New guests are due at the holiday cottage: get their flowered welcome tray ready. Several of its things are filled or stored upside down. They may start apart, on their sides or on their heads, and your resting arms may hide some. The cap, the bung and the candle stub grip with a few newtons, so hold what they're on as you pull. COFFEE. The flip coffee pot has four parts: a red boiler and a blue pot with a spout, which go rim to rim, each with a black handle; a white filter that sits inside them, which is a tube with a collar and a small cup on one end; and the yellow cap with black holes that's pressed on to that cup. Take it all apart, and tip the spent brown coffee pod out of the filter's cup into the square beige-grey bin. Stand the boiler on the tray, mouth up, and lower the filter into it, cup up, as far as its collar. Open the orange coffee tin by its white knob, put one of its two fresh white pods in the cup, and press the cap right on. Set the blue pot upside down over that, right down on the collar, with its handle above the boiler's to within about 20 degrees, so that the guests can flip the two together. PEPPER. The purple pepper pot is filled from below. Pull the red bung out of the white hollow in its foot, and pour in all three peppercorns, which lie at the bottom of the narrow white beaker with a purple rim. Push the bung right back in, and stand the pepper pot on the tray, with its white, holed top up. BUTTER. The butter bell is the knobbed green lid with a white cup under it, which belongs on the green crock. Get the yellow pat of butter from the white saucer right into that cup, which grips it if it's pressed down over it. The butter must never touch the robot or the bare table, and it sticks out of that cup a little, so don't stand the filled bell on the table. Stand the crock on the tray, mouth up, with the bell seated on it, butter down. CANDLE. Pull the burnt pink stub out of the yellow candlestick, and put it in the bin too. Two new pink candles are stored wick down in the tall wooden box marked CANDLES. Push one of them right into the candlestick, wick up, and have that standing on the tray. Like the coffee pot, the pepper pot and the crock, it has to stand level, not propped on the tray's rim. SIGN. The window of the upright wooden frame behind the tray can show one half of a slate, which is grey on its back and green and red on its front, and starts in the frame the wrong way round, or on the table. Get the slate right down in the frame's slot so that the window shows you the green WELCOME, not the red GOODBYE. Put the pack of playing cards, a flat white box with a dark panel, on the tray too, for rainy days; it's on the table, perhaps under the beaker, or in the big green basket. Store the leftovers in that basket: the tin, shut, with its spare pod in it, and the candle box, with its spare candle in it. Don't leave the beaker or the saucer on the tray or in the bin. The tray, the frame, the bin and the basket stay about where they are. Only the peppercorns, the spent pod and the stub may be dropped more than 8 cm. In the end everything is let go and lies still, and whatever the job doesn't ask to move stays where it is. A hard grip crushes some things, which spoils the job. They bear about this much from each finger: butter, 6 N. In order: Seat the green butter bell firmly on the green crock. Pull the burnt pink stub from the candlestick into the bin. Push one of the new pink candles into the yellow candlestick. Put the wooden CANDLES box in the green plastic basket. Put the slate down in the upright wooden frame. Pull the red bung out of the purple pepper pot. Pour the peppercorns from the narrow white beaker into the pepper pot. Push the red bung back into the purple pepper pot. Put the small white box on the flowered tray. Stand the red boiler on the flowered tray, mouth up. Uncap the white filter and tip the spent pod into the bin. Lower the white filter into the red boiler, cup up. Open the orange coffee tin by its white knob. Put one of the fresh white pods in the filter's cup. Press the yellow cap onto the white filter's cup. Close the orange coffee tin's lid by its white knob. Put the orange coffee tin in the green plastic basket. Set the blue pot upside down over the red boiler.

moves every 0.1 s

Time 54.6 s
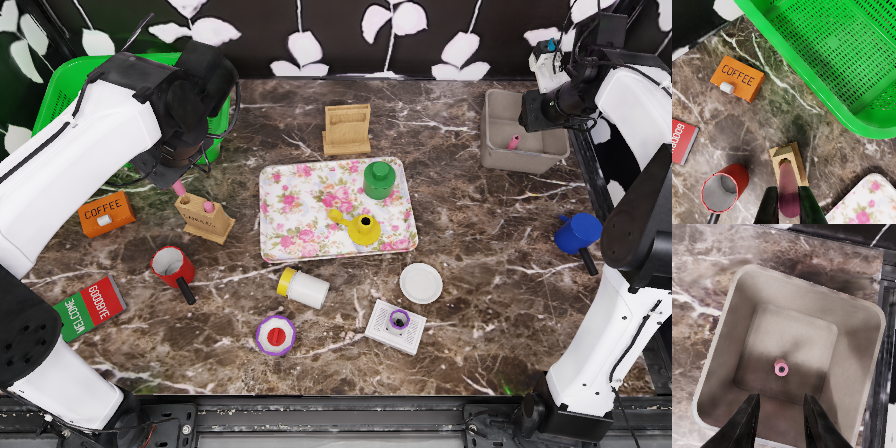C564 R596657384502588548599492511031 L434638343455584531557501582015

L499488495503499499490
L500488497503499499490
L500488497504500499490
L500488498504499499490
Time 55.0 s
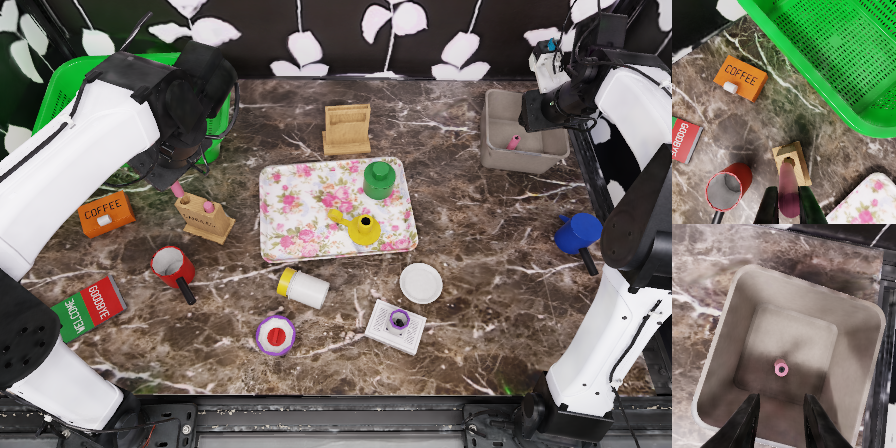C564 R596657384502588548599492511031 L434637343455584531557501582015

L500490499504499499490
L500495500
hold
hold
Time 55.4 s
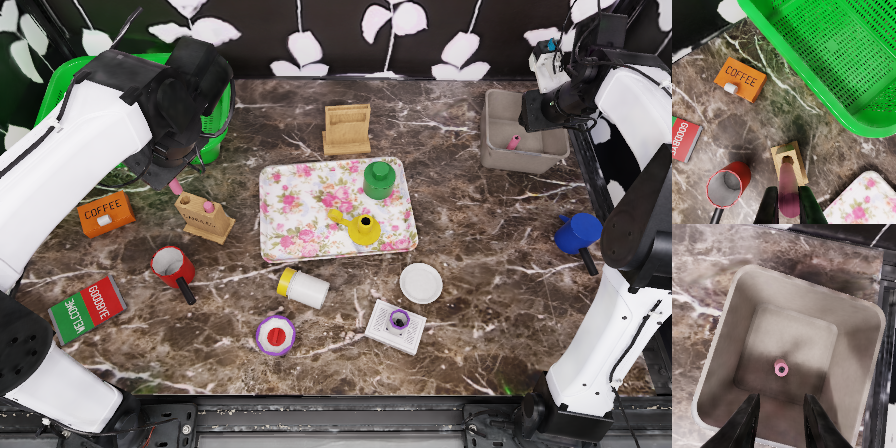C564 R596657384502588548599492511031 L434635342455583532557498582015

hold
hold
hold
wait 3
R496497493501499501506 L503498500499500497490
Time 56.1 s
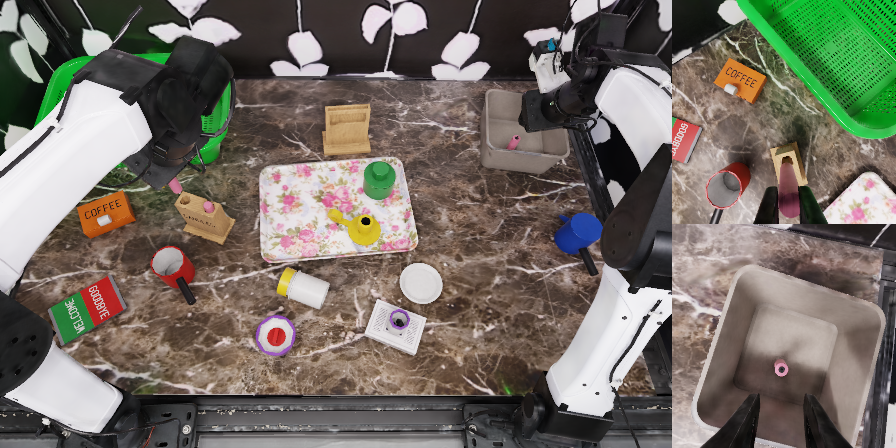C564 R596657384502588548599492511033 L434635342455583533557498582015

R492495486502498503506 L506496500498500494490
R485491474503496505500 L515492499495501487490
R479478468506494507500 L523492496492502482490
R475467469509492509500 L531495493488503478490
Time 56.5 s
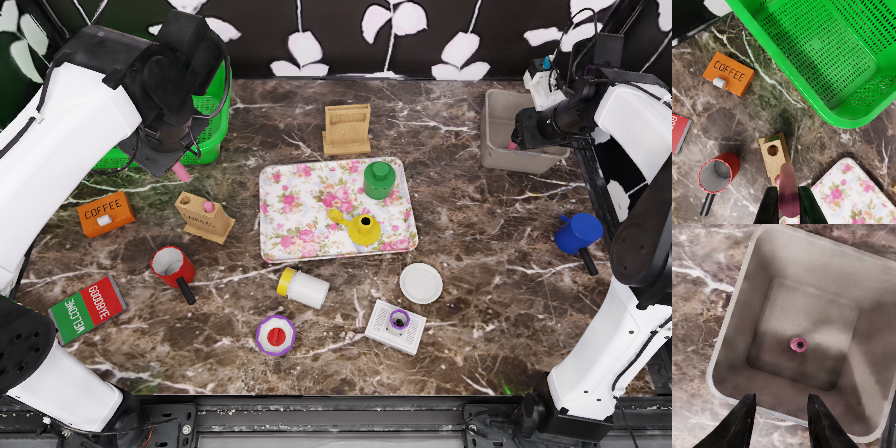C564 R592659375496589546599497514037 L438629344465587535557490581015

R474464471511491509500 L535499490486503476490
R471469472510490510500 L538502488484503474490
R468476470508490510500 L540503487484503473490
R467477470508490511500 L541504487484504472490
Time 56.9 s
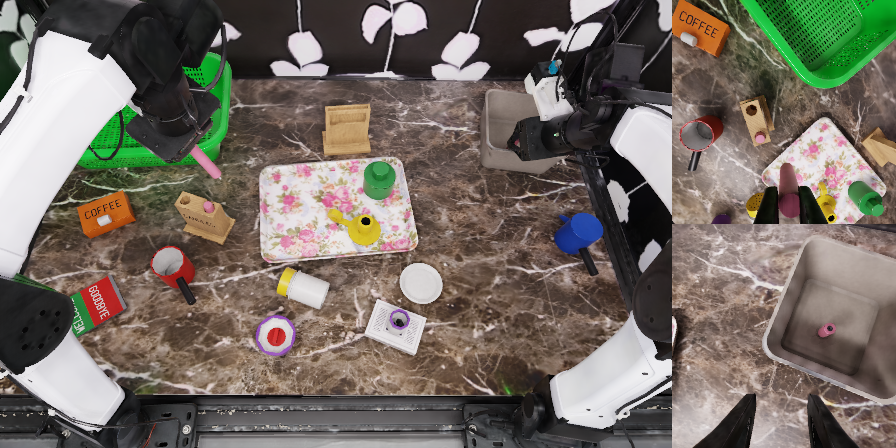C564 R584652365485584552598505521037 L449625343487595529558484580015

R467476469508490511500 L541504487484504472490
R466474470509489512500 L542504487484503471490
R464473471509489512500 L543503488484503471490
R462475471509489512500 L544502488484503470490
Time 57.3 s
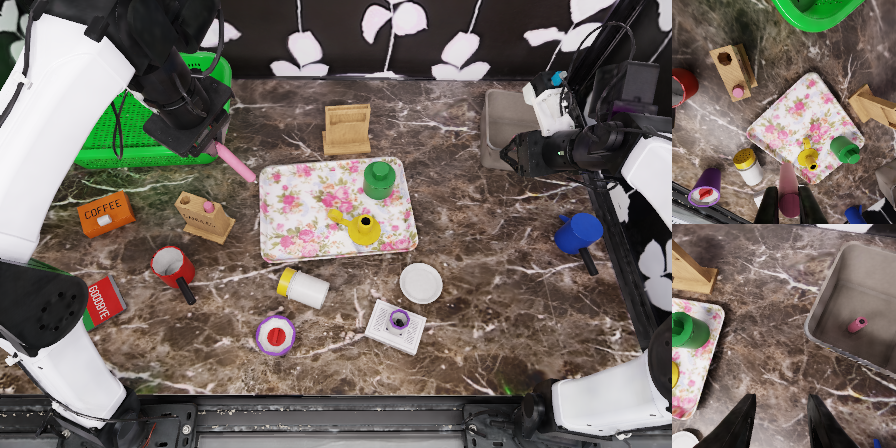C564 R576646356472578556595513529037 L460624341512598518556478580015

R461476471508488513500 L544500489485503470490
R460476471508488513500 L543497490485503470490
R460476472508489514500 L542495491486503470490
R459476471508489514500 L541492492486503469490
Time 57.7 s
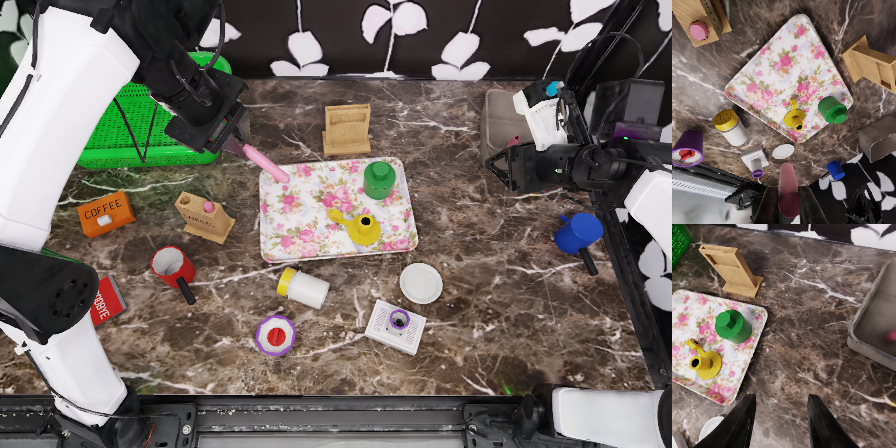C564 R565641348459570558590520539037 L470622339535593508552473581015

R459476471507489514500 L540491492486503469490
R460475472507489514500 L539489493487503468490
R460476473507489515500 L539488494488503468490
R460476473507489515500 L537489495488504468490
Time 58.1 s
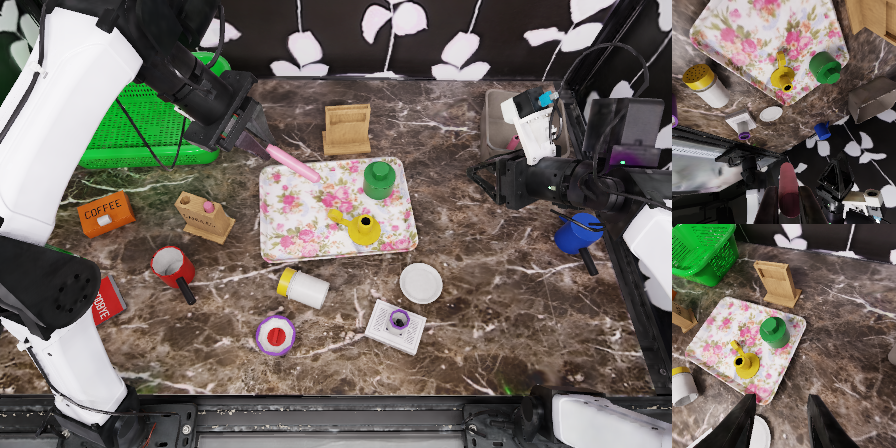C564 R554634340445561558582527550037 L480619336557582498547469583015

R460476473506489515500 L535491495487504468490
R460475474507489515500 L532491496487503467490
R460475474507489515500 L530493497487503467490
R460476476507489515500 L527494497488503467490
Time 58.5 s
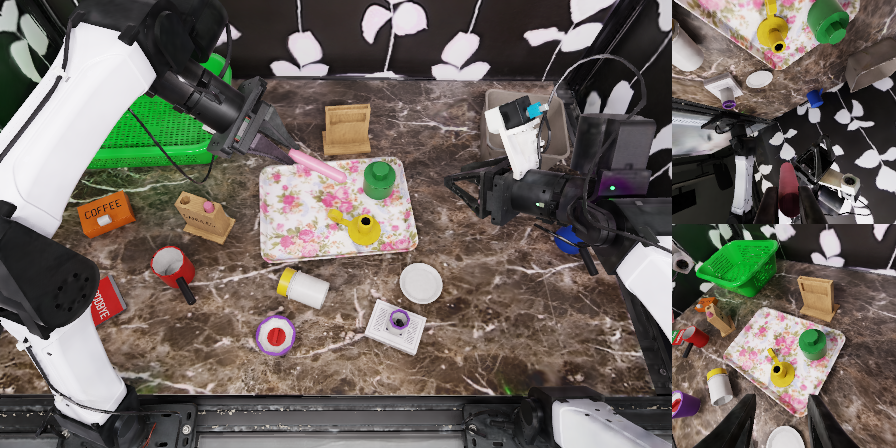C564 R543628333432550555573533560037 L488620335575565487542469585015

R460474478507489515500 L524491498490503466490
R460473481507490515500 L519490498492503468490
R460473483507490515500 L515487498495502471490
R472479488506493512500 L510483499498501477490
